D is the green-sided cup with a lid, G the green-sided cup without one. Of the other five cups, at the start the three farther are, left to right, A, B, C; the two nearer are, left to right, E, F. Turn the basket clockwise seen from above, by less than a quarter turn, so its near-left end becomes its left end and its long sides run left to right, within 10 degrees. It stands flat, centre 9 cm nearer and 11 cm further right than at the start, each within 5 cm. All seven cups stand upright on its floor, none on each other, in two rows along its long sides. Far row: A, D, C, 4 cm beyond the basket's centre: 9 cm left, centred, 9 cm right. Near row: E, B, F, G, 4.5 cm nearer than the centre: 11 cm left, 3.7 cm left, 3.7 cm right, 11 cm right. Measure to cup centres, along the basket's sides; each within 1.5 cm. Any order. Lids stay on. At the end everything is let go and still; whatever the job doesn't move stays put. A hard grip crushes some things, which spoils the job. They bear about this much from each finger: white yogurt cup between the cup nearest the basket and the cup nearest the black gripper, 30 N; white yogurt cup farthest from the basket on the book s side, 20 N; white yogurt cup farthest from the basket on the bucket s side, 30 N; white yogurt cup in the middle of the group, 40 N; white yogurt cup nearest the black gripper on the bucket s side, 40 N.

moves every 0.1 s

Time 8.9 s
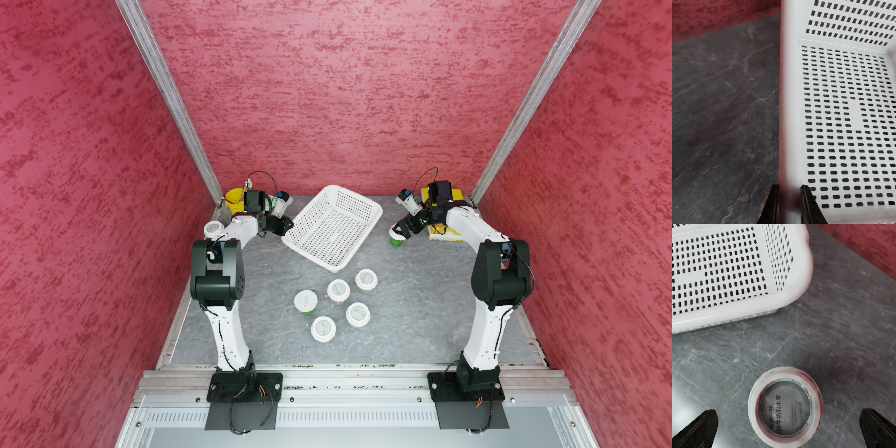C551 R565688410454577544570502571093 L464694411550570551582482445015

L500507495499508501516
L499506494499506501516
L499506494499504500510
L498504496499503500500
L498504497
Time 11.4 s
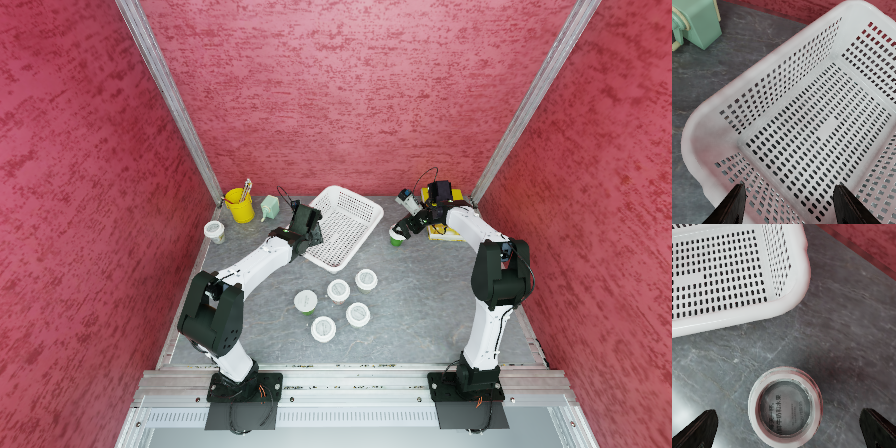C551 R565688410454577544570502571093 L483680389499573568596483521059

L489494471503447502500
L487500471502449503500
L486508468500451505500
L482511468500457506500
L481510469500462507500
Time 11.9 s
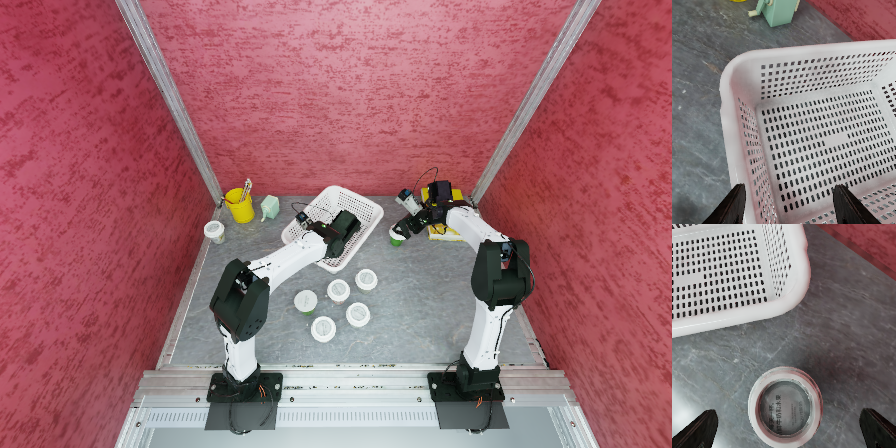C551 R565688410454577544570502571093 L489680381466573559573480566059

L479508473500470507500
L480506478500476507500
L480503483500484508500
L482500488500491508500
L483498491499495508500
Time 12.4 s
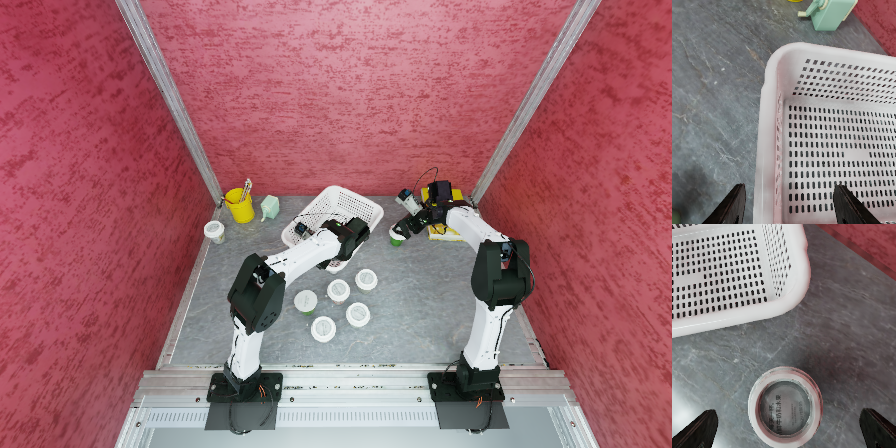C551 R565688410454577544570502571093 L487683376454573550555479581059

L486497494499497508500
L487497495499498508500
L488497496499499507500
L488499496499500508500
L488499496499500508500
L488499496499500508500
L488499495499500508500
L488499495499500508500
L488499495499500508500
L488499495498500508500
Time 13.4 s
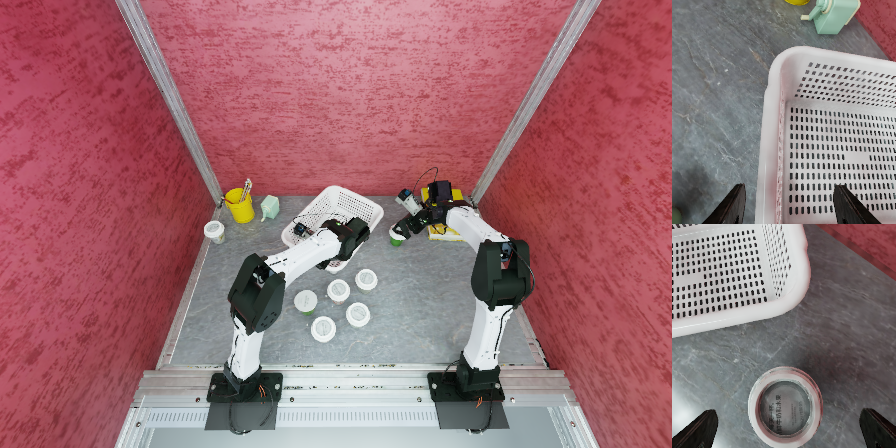C551 R565688410454577544570502571093 L487682376453573550554479581059

L488500495498500507500
L489500495498500507500
L490501496498500506500
L490501496498500506500
L490501496498500506500
L490501496498500506500
L490501496498500506500
L490501496498500506500
L490501496498500506500
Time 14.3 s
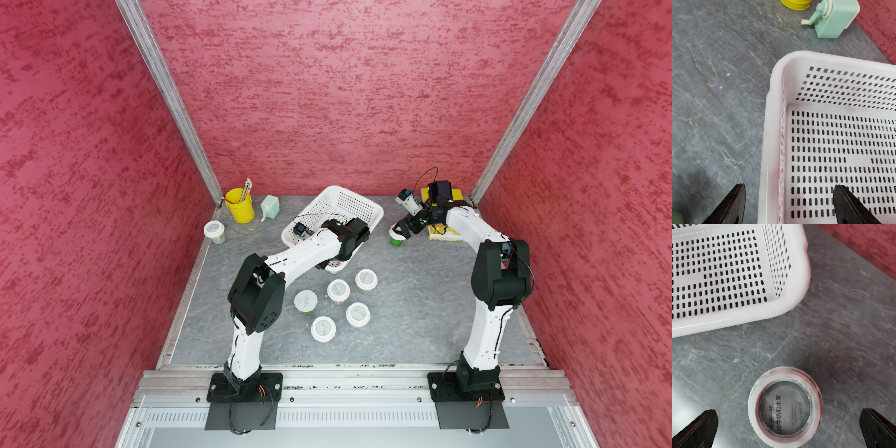C551 R565688410454577544570502571093 L486682376452572550554480581059

L491501496498500505500
L494501496499500504500
L497500498
L498499499
L498499499
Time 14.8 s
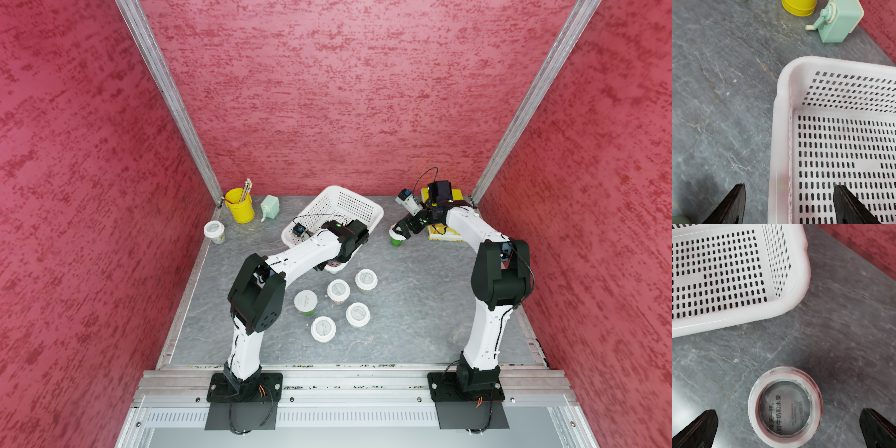C551 R565688410454577544570502571093 L484682375449570549555483582059

hold
R499511501 L499500500
R498522502 L500500500499501500500
R498536502 L496512504
R498548499 L492525508499502500500
R498544499 L491534511
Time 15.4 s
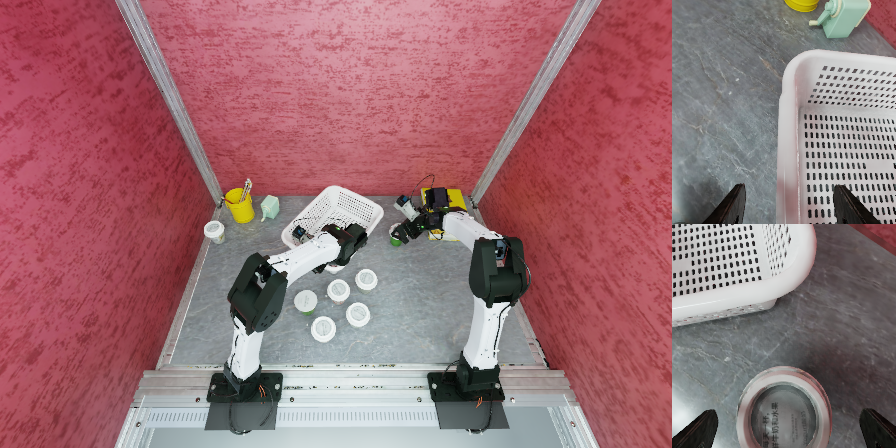C551 R565696410454577543570502571093 L483686375448570549556486581059

R498534501 L491534516
R498518503502500501495 L497524517503501497495
R497510503502500501495 L501517516503501496495
R498506501502500500494 L504510512503502497494
R498507498500500500494 L503505508502501497494
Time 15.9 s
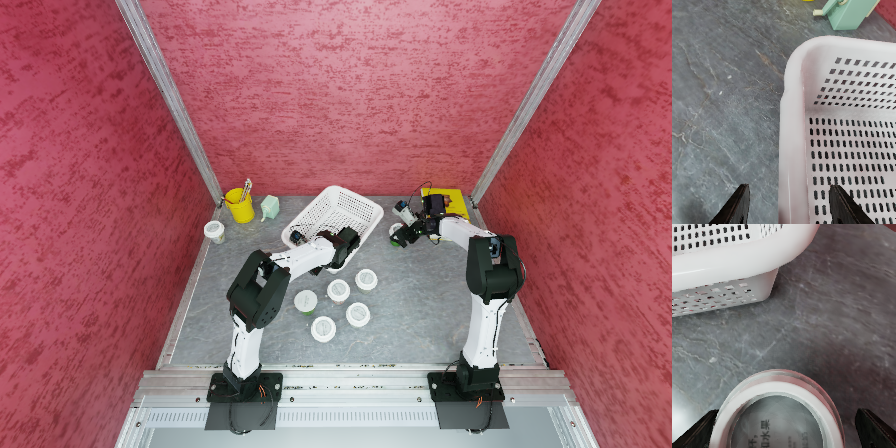C551 R565704411454577544570502571086 L480695378448570549557485581053

R498507497499500500494 L502503506501501498494
R498507496499500500494 L502502505501501498494
R499508496499500500494 L501502505501500498494
R499508496499501500494 L500502504500500499494
R499508496499501500494 L500502504500500499494
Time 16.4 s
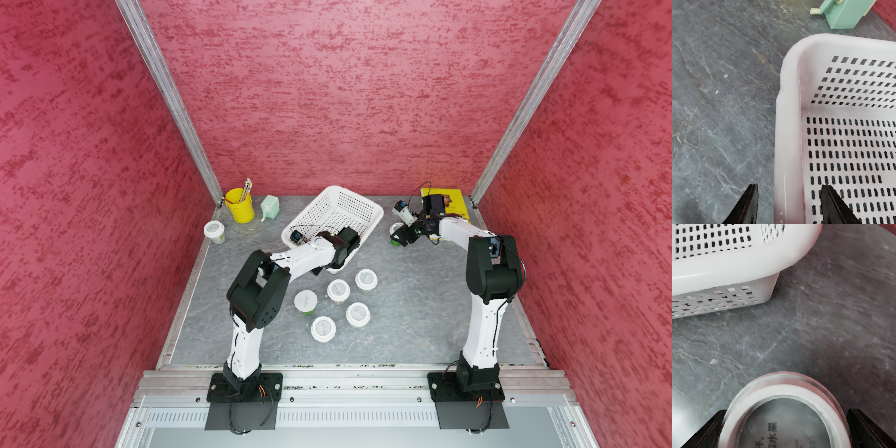C551 R565704411453576544570502571076 L480695378449570550557484580043

R500508496499501500494 L500502503500500499494
R500507496499501500494 L500502504500500499494
R500507496498501500494 L500502503500500499494
R500507496498501500495 L500502503500500499494
R500507496498501500495 L500502504500500499494
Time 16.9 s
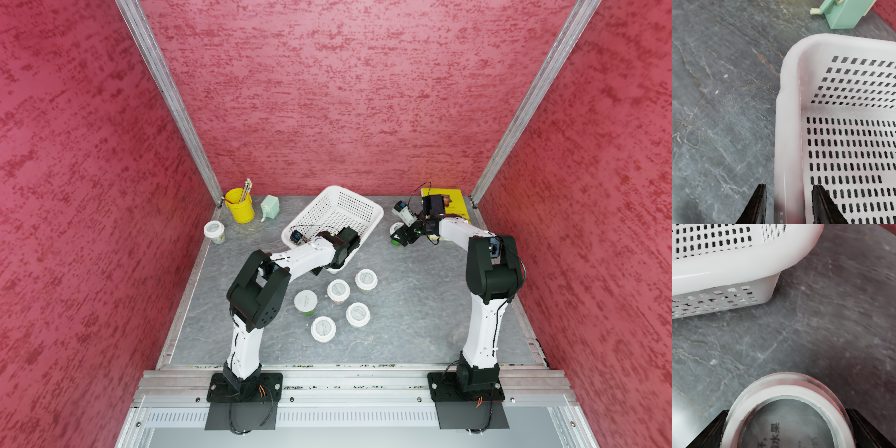C551 R564704411453576544570502572072 L480695378449570550557484580031

R500507496498501500507 L500502503500500499494
R500507496 L500502503500500499494
R500507496 L500502503500500499494
R500507496 L500502504500500499494
R500507496 L500502504500500499494
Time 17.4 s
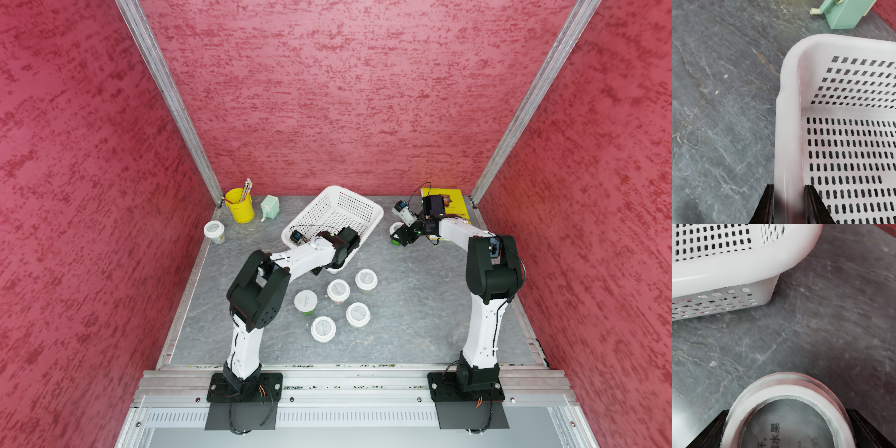C551 R564704411453576545570502571072 L480695378449570550557484580020

R501507495 L500502503500500499494
R501507495 L501502503500500499494
R501507495 L501502503500500499494
R501507494 L501502502500500499495
R501507494 L501502502500500499495
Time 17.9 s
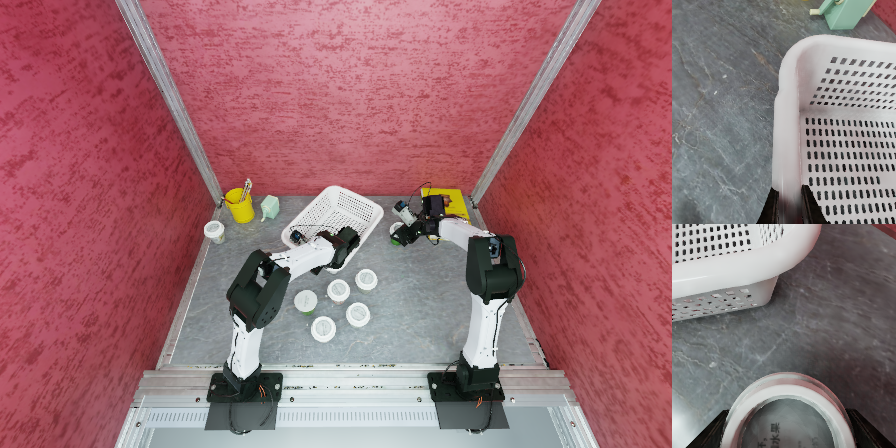C551 R564704412452575545570501571072 L480695379449570550557484580015

R501507495 L501502502500500499495
R501495494497500498500 L499502503500502499507
R501484494497500498500 L498502504500503499500
R501464494497500498500 L496502505499506499500
R501444495 L494502504498508499500
